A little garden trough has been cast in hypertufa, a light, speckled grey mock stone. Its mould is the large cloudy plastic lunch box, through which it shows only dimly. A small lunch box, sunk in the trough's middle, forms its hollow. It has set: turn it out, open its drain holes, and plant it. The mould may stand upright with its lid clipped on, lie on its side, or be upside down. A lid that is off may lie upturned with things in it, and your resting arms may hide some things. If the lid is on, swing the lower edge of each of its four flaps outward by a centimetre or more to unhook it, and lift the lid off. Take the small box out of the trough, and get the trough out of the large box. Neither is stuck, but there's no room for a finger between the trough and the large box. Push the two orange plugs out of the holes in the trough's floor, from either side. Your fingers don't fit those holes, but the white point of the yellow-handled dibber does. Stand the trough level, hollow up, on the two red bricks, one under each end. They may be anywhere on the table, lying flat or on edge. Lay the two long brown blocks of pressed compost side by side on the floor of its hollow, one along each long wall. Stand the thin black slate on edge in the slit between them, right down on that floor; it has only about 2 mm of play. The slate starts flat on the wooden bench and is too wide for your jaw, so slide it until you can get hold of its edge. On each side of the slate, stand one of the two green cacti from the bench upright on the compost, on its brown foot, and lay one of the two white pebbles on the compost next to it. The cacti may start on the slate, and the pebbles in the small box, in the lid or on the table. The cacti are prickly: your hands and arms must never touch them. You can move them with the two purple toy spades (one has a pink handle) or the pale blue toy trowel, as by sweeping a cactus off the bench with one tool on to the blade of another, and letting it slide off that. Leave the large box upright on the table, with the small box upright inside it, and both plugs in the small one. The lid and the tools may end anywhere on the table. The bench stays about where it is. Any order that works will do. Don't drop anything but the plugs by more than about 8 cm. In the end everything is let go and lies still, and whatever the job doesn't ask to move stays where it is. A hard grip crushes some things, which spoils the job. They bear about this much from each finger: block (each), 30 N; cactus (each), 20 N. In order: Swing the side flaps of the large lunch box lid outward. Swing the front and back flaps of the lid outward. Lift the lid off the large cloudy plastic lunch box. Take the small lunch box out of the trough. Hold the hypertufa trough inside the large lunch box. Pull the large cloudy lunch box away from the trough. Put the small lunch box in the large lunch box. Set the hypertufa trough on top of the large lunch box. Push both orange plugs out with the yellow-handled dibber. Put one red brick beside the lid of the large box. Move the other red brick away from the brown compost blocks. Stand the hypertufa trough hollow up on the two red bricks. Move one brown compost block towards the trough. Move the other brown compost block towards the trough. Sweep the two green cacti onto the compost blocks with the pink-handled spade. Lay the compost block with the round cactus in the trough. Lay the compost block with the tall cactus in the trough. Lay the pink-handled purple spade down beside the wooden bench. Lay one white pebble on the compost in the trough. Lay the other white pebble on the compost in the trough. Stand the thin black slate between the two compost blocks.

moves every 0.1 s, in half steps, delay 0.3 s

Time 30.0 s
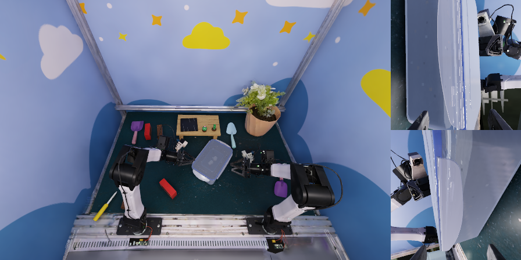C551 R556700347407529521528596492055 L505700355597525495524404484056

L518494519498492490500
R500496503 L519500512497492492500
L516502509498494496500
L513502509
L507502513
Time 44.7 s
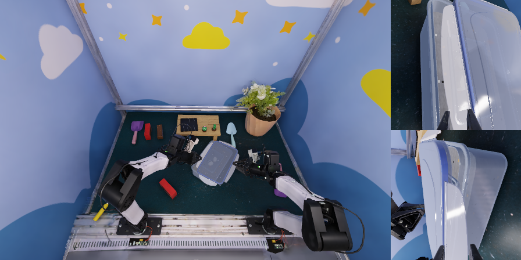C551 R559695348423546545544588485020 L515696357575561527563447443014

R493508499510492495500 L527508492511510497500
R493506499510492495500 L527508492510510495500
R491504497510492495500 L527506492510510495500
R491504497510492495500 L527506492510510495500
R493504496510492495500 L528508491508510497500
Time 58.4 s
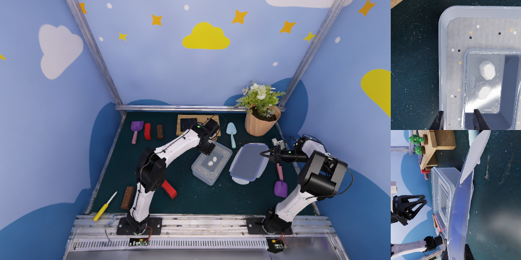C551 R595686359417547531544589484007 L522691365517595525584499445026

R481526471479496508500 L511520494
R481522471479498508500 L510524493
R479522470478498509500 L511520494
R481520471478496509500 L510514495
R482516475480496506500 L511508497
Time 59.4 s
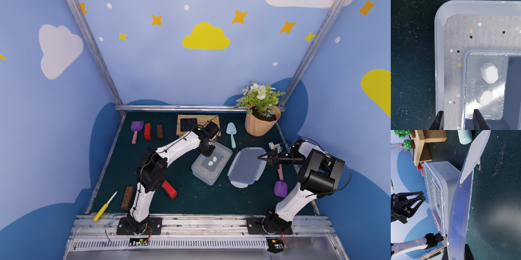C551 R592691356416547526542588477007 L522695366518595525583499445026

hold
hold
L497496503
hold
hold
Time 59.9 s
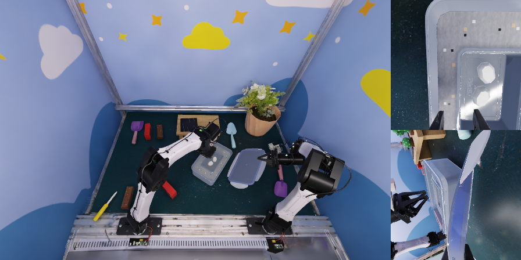C551 R592691355415546525541588475007 L524696365517595525583500444026

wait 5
R500504503 L503510503
R500506503 L504522504
R501506501501500499514 L506530505
R501504501 L504540504
R501504501501500499505 L503540503
L501536501
R505512491498500493500 L501530501
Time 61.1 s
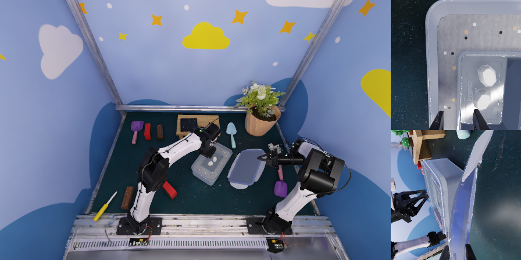C551 R592691355415546525541588475019 L524698365517595526583500444026

R508520483494500486500 L501528501
R515530478491500480508 L501524501
R522532480491500475507 L500520500
R529534484491500472510 L500516500
R534536488491502469506 L499514499
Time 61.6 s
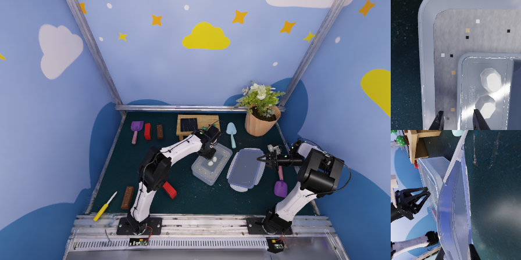C551 R592695353416550522544585472021 L524702366518595526583500444026

R535540489491502469509 L499514499499500501494
R535542489491502469506 L497514497499500501494
R535540492492502471508 L499508499499500501489
R534536493492502473506 L500504500500500500489
R530526498494504478500 L501500501500500500491
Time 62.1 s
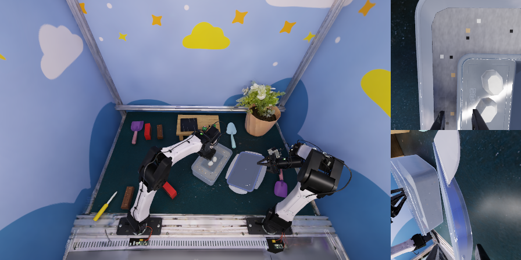C551 R596703350423562517555577467034 L524704366517595526583500444021

R525524499495504482500 L501498501500502500494
R523522499497504486500 L499498501500500500495
R521520498497504489500 L500498500500500500495
R518516498497504492500
R518516498497504492500
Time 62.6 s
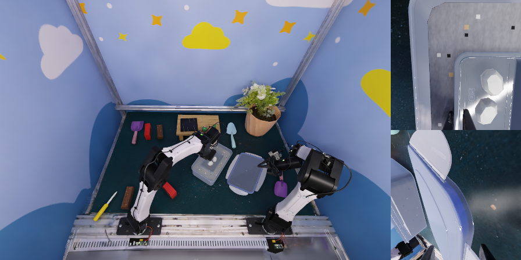C551 R599708349431570514563569465039 L525704365517595525583500444006

R517520497496502493500 L500498500500500500504
R517522497496502493500
R514518497496502493500
R513512498497502494500
R510508498
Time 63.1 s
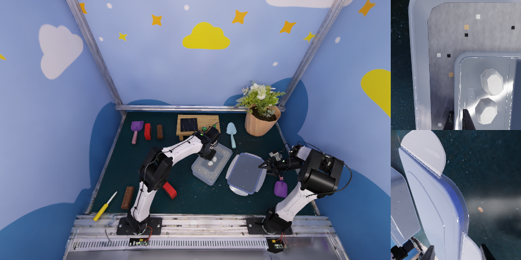C551 R601710348433573514565567464039 L525704365517595525583500444006

R508506500
R508506500
R508506500
R507504498
R504504498
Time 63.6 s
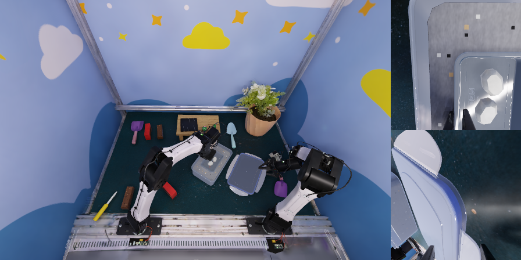C551 R602711348434574514566566464039 L525704365517595525583500444006

hold
hold
hold
hold
R506498497 L500484500
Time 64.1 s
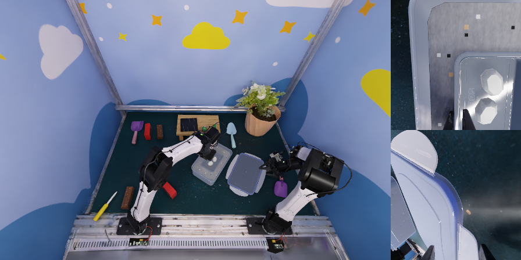C551 R602712348435575514566565462039 L525704365517595525583500444006

R511498494 L500472500
R515498490 L501458501
R517498488 L501450501
R515496487 L500440500
R515496487 L499434499
R518482490 L498424496
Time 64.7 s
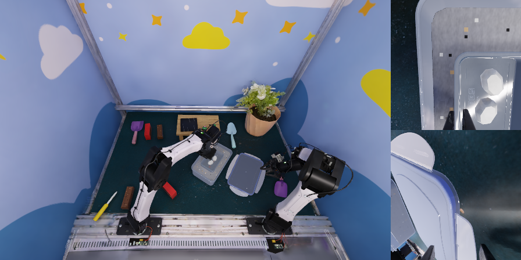C551 R605713347435575515565565460039 L525699366517595525583500444006

R521470492 L498418496
R524458495504496498500 L493420493
R524452495504494498500 L487428493
R506434497501494499500 L470452494496502504500
R489414500501494496500 L455470499495502506500
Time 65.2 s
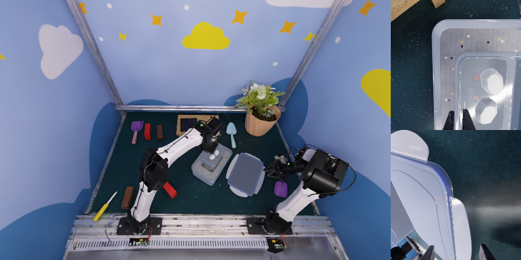C551 R609711345435574515565565460039 L526684367519594527583500444006

R479416502503496494500 L452486501495502506500
R459416506501498490500 L445484509
R439424509497500486500 L445478512
R430428514495502482500 L442476512503504494500
R424432517497506480506 L440472512504504493500
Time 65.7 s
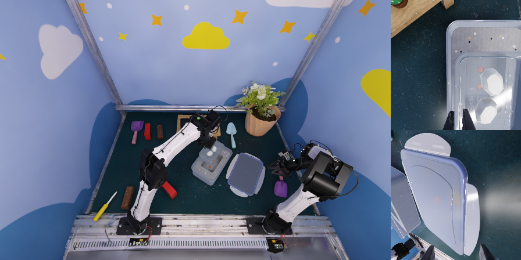C551 R607699346437576514567563461039 L518679368514596525583502445006

R427438519495510479506 L444466513507504490500
R427444522495512479500 L447466516508506488500
R451458523499512483500 L465470511508506488500
R453460527501512482500 L465472511507506490500
R446460529502512480500 L464474512507506490500
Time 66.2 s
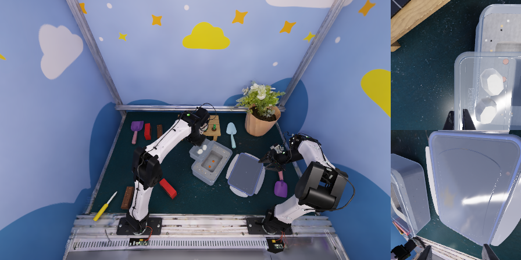C551 R592690347445583509574554459045 L506680371512597523584503446006

R430454533505510477500 L452476513505506489500
R446456529509510481500 L459474511507506490500
R447460530509512481500 L459472511508506488500
R443464531508514480500 L462472511508508488500
R426464535508512477500 L456474511508508488500
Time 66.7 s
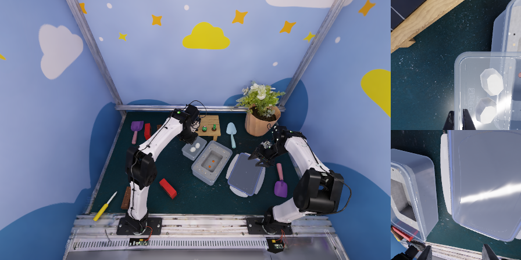C551 R578686349454589505579544456045 L496681375512597522584502446006

R442468533508510483500 L465474511510506490500
R444480533507514484505 L482474505510506490500
R442490533504514481505 L503472497510506490500
R422490534505512480500 L510472495508506488500
R436486533507508484500 L511472494507506490500
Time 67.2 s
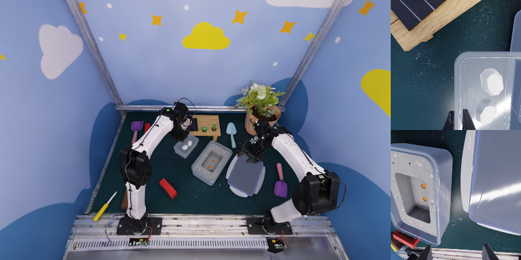C551 R566682351464593506581534453047 L486681378512597522584502446006

R440490532508512483500 L511472494507506490500
R439496533508512483500 L511472494508504491500
R423500532506512479500 L508474497508504491500
R437498523507508484500 L506482500505502494500
R446506523505510483500 L504494501
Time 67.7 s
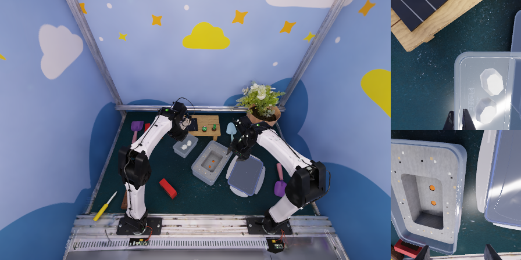C551 R552683354475597504583523450049 L487680377514596523583501445006

R453506521505512483500 L503506500
R448508526507510484500 L501506501
R448510517505506486500 L499506501
R465502514505506489500 L499504501
R478500515507506493500 L499504501
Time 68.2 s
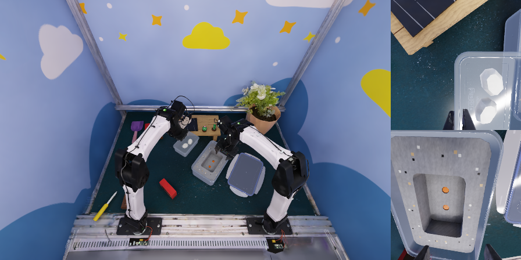C551 R539688357485599503584514447049 L488677377518595526583500444006

R485502513508504494500 L500504500
R486506512508502497500 L499504501
R483508512508500497500 L500504500
R483510512508500497500 L499504501
R483514512508500497500 L500504500
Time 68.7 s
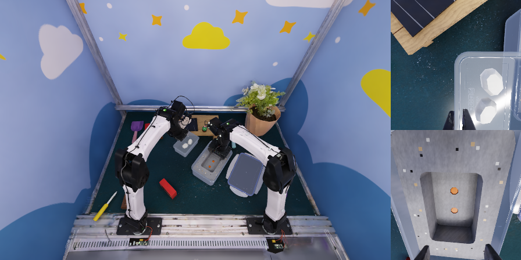C551 R535691357490599502583509445049 L488677377518595526583500444006

R483514512508500497500 L499504501
R485512510506500497500
R489508509506500497500 L500504500
R490504507506498497500
R492498509507498498500
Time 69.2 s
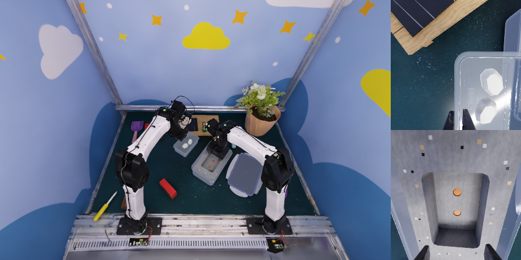C551 R533693358491600502583509444049 L488677377518595526583500444006

R492496509508498500500 L499504501
R492496509508498500500 L499504501
R492498509507498498500
R495498506507498498500
R496496504
R499498504
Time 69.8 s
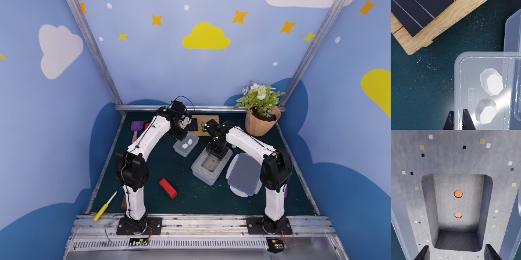C551 R532694358491600503583509444049 L488677377517595526583500444006

hold
hold
hold
hold
hold
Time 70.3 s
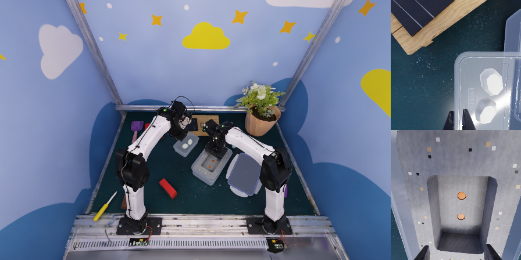C551 R532694359492600505583510445049 L488677377517595526583500444006

R499518499
R499540499
R496554499499502501494
R492552503500502503494
R487538507
R487536507
R489536506
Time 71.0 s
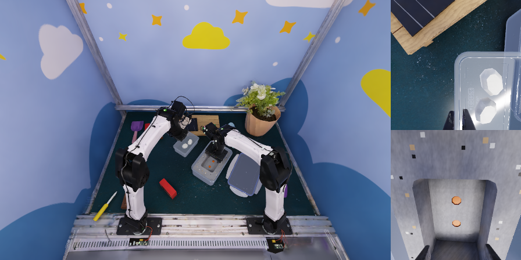C551 R533701358493600504583508444044 L488677377517595526583500444006

R492534503
R493530502
R494528500
R494528500
R496530499
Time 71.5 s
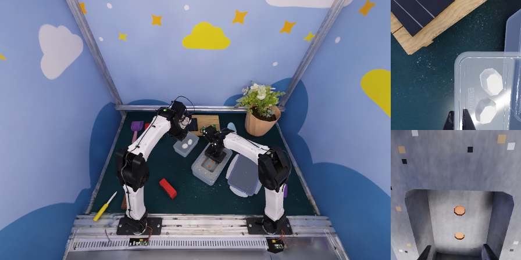C551 R532705359492599506582510444044 L488677377517595526583500444006

R496528499
R496522499
R496516499
R496512499
R497512497
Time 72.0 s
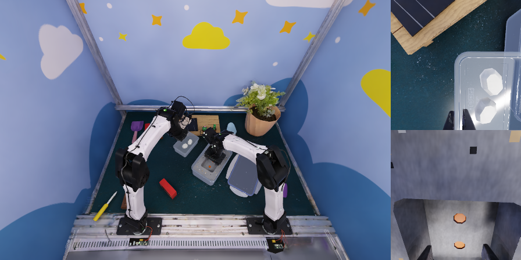C551 R532709359491599506582510444044 L488677377517595526583500444006

R498512496
R498512496496498499529
R498510496499498499529
R498506496499500499516
R498506496497500500510
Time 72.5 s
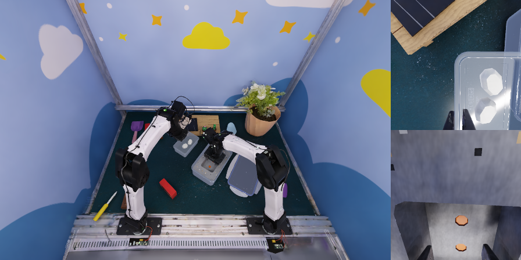C551 R531709359492599506582510444059 L488677377517595526583500444006

R498506496497500500510
R498506496497500500510
R497506497497500500510
R497506497497500500510
R498506496497500500510
R498506496497500500510
R497506497497500500510
R498506496497500500510
R498506496497500500510
R498506496497500500510
R498494496497500500506
R498484496497500500506
R498474496497500500507
R496462499499500501507
R496448499499500501506
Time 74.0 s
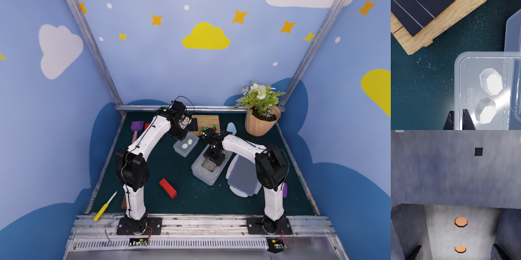C551 R531709359492599506583510444062 L488677377517595526583500444006

R494436500
R494422500
R496414499
R498408496
R503406491
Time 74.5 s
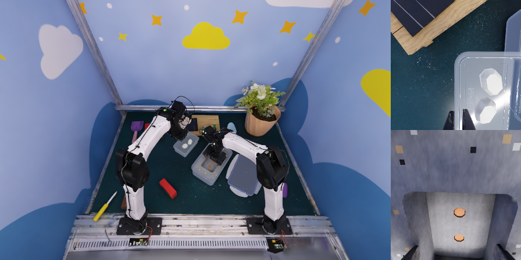C551 R531703359493600505583509444069 L488677377517595526583500444006

R504404490
R507404487
R508430486
R508456486
R509478484
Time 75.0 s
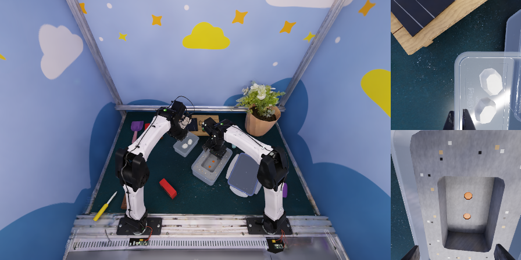C551 R530689361491599507582511444069 L488677377517595526583500444006

R505480489
R500480494
R500480497
R499480499
R499484499
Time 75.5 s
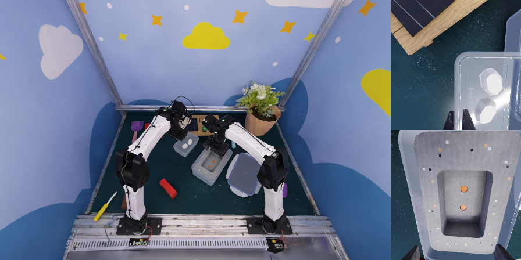C551 R531686359493600504583508444069 L488677377517595526583500444006

R499488499
R500490500
R500490500
R499492501
R500492500
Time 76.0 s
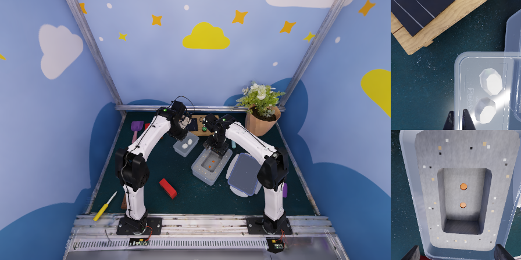C551 R531685359492600504583508444069 L488677377517595526583500444006

R500494500
hold
hold
hold
hold
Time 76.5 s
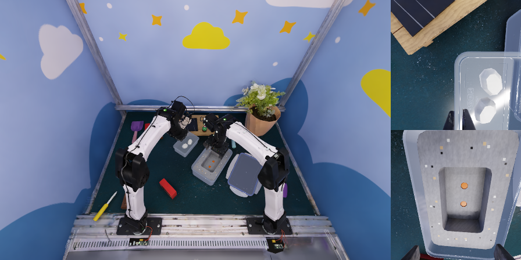C551 R531683359491600505583510444069 L488677377517595526583500444006

hold
R515518492503500497500 L487524507
R531532482504500493500 L474550516
R544544473504502490495 L465572522
R547546476508502488495 L458582527
R545548484511502488493 L470576529
R544552489512502487500 L482576527506504497500
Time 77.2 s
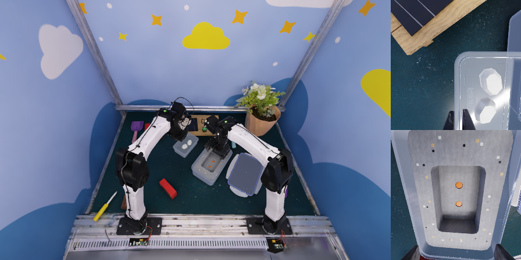C551 R536687354494600504583507444066 L484684378516596524583500444006

R534554496510502490500 L495576520504504496500
R524556501508500491500 L500576514504504496500
R514558508508500494500 L503568511504502496500
R509560511507500496500 L502560510507502496500
R506544511506500497500 L502538510507502496500
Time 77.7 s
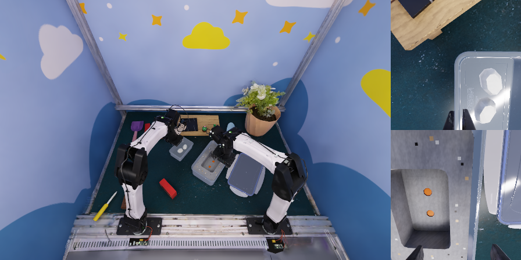C551 R542696349499600506583504444061 L480699380515596523583500444006

R503540511506500497500 L502528510506502497500
R506542508 L502522510
R510546504503500494500 L500524506
R511546502501500493500 L499528499
R510542504501500493500 L497528494
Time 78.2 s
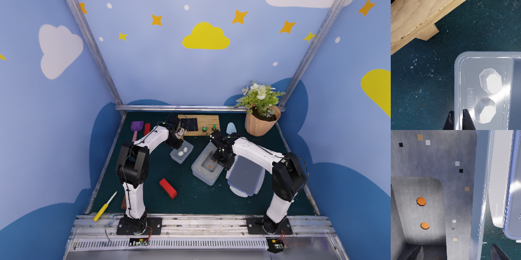C551 R542702350498600509583507444061 L481704382516595526583501444006

R511542502500500494500 L497528494
R511540500498500493500 L497524497
R515540495497500492494 L497520497
R520540494497500492494 L498516496
R521540492497500492492 L497514494
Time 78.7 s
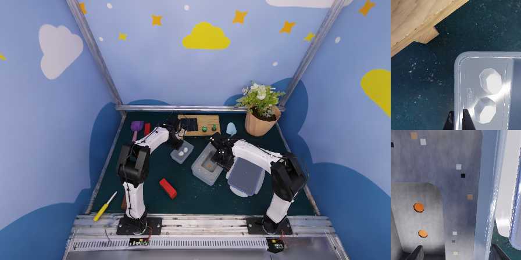C551 R542705350498599510582508444061 L481707382516595526583501444006

R520534494497500492494 L497514494
R516526498498500493500 L497514494
R513522501498500493500 L497512494499500499518
R514522500498500493500 L497506497499500499518
R514522497498500493500 L499504499499500499512
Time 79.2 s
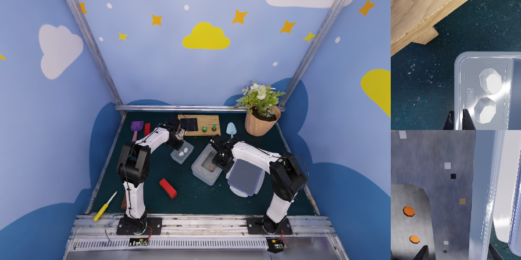C551 R543708350498599510582507444050 L481708382517595526583501444006

R513522498498500493500
R510516498498500493500
R506510503
R504506501
hold
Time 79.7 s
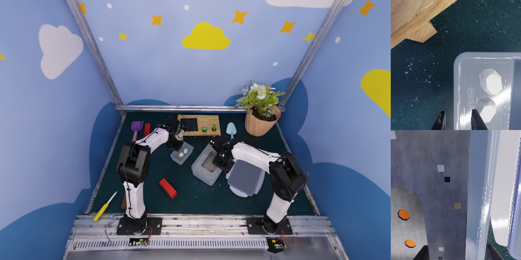C551 R544709349500599510583506444050 L481709382518595526582500443022

hold
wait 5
L501470499
L503440497
L504434501
L519416504503500497508
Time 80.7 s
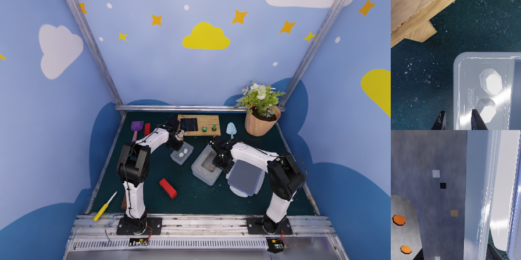C551 R544710349501600510583504444050 L481709381517595525582500443022

L531408493500500494508
L534408490498500493505
L550412481495500490512
L566422468491500489511
L571430462491500489506
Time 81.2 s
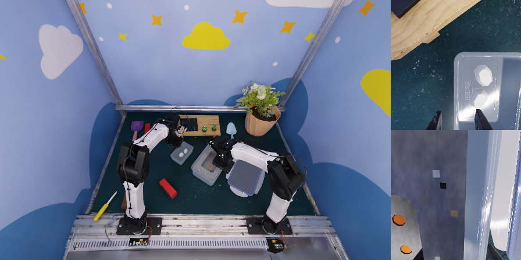C551 R544710349501600510583504444050 L482698383518596524583499444030

L581448458488500489511
L583468455486498489511
L581480458486496489506
L584498461487496491509
L584508463488496489509
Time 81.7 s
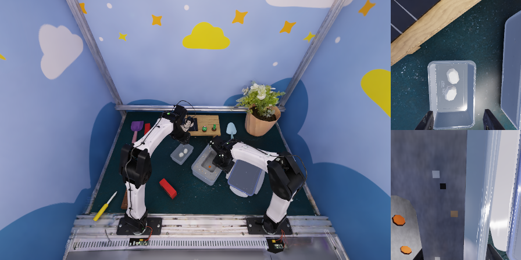C551 R544710349501600510583504444050 L496686377524595519581491442052

L584512469491496489505
L584522475491496486500
L583532482492496485500
L573534486494496486500
L559548490497496489500
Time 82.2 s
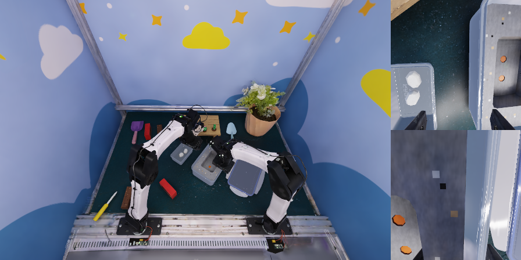C551 R544710349501600510583504444050 L509690370528596511580483443060

L549556491498496490500
L537560496501496493500
L530560503503498494500
L526544508507498496500
L523530508510500498500
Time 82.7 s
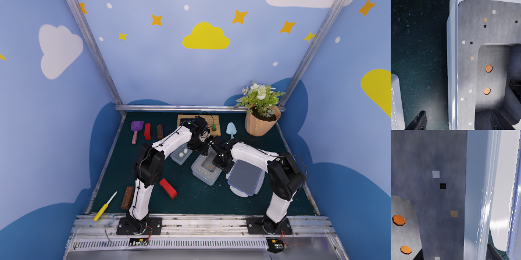C551 R544710349501600510583504444050 L518702367531595506581477445060

L523516508513500501500
L519514506513500504500
L512514508513500509494
L503514508513498512494
L503510508510498510495
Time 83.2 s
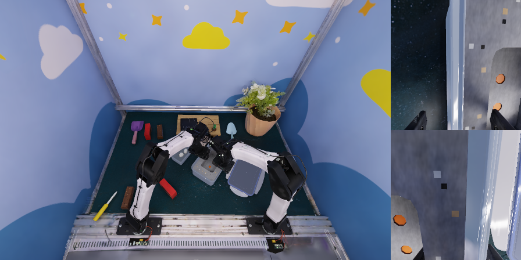C551 R544710350501600510583504444050 L519708367531595508580479445060

L504504507509498505500
R508502494497500497500 L500502508507498504500
R515504490496502496500 L493502513507496507500
R529508478490502490500 L484504520510494510500
R541512465484502485500 L473504526510490512500
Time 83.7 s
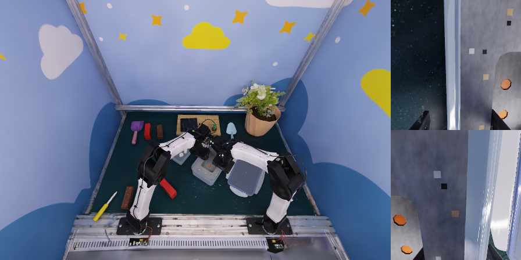C551 R544710350501600510583504444050 L519710367527596511581483444054

R536512465485500486500 L477504525510492512500
R547514456481500482500 L468506531512490514500
R555518447478502477500 L461506535513488518500
R560520442475502474500 L456506538515486519500
R562520440475502474500 L456506538515486519500
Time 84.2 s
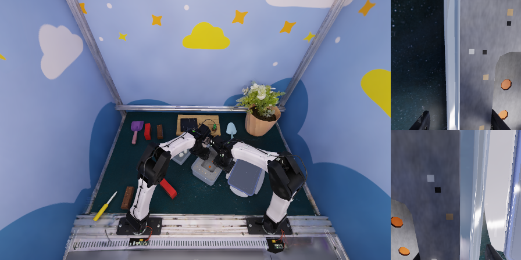C551 R545710349502600509583504444050 L519710367527596511581484444054

R567520437472502471500 L452508543515486519500
R571522433471502470500 L448508544516484521500
R576524428469504468500 L445508547518484522500
R580524424468504467500 L442508550516482524500
R584526420465504464500 L438508551518482525500
R588526418463504463500 L435508554518482525500
R588526418463504463500 L437508553518482525500
R588526418463504463500 L437508553518482525500
R588526418463504463500 L437508553518482525500
R587526417463504463500 L437508553518482525500
R587526417463504463500 L437508553518482525500
R588526418463504463500 L437508553518482525500
R588526418463504463500 L437508553518482525500
R588526418463504463500 L437508553518482525500
R596530409461504460500 L430510557519480526500
R603532402456504456500 L423510562521478530500
R603532402456504456500 L423510562521478530500
R603532402458504457500 L423510562521478530500
R603530402458504457500 L423510562522478529500
R603532402458504457500 L423510562522478529500
R603530402458504457500 L423510562521478530500
R603530402458504457500 L423510562521478530500
R603530402456504456500 L423510562521478530500
R603530402458504457500 L423510562522478529500
R603530402458504457500 L423510562522478529500
R603530402458504457500 L423510562522478529500
R603530402458504457500 L423510562521478530500
R603530402458504457500 L423510562521478530500
R603530402458504457500 L423510562521478530500
R500500500500500500500 L500500500500500500500
hold
R504502498 L497500503
R506502497 L496500504
R517504485494500495500 L488502513507494507500
R530508474488502489500 L479504522510492512500
R543512460484502482500 L470504529513488515500
R556516449478502477500 L460504537515486517500
R566518441475504474500 L453502544518484519500
R574518433471504470500 L448500550519484521500
R573516434472504471500 L449496551520484519500
R572512436472504471500 L451492552520484519500
R572504436474504470500 L451484552520484519500
R572496436474504470500 L451476552520484519500
R570484437474504470500 L451464552520484519500
R570472437474502470500 L451452552520482519500
R570464437475502471500 L452442551520484516500
R570460437475504471500 L453438550520484516500
R570460437477504472500 L455438551522484515500
R570460437477504472500 L455436551522484515500
